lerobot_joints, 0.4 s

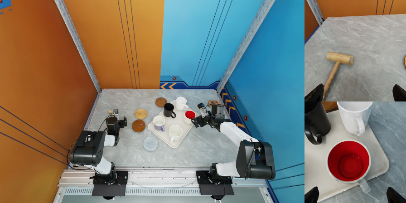R joints -3 80 44 -14 -21 -23, 357 -264 114, 62 32 -72, 46 -89 0, 93. L joints -2 90 20 46 -9 1, 378 319 84, 91 13 -40, 10 -99 -9, 93. Camera -129 57 883, 64 0 -77, 0 -100 0
{"right_j1.pos": -3.0, "right_j2.pos": 80.0, "right_j3.pos": 43.7, "right_j4.pos": -14.1, "right_j5.pos": -20.9, "right_j6.pos": -22.9, "right_grip.pos": 100, "left_j1.pos": -1.7, "left_j2.pos": 89.6, "left_j3.pos": 19.5, "left_j4.pos": 46.2, "left_j5.pos": -9.4, "left_j6.pos": 1.3, "left_grip.pos": 100}

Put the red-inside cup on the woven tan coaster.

{"right_j1.pos": -2.1, "right_j2.pos": 84.8, "right_j3.pos": 40.0, "right_j4.pos": -5.4, "right_j5.pos": -20.7, "right_j6.pos": -22.5, "right_grip.pos": 100, "left_j1.pos": -1.7, "left_j2.pos": 89.6, "left_j3.pos": 19.5, "left_j4.pos": 46.2, "left_j5.pos": -9.4, "left_j6.pos": 1.3, "left_grip.pos": 100}
